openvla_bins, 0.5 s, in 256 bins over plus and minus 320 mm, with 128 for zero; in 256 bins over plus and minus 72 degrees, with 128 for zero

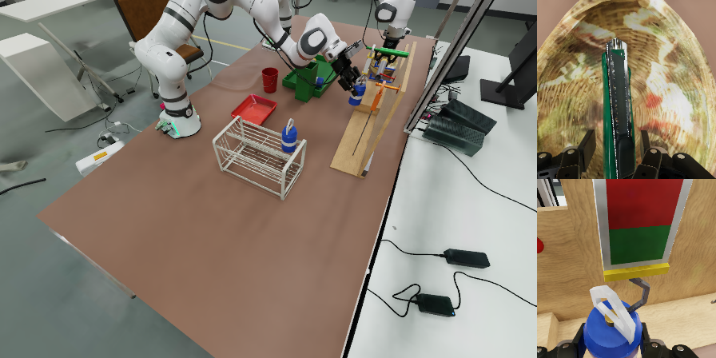R 402 -394 991, 61 76 21, -62 63 -47, 57. L 720 -719 1408, 2 59 81, 90 35 -27, 50. Camera 757, -1 -59 -80

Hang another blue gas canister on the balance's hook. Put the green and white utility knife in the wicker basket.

126 140 134 128 128 128 52 128 117 113 128 127 129 153
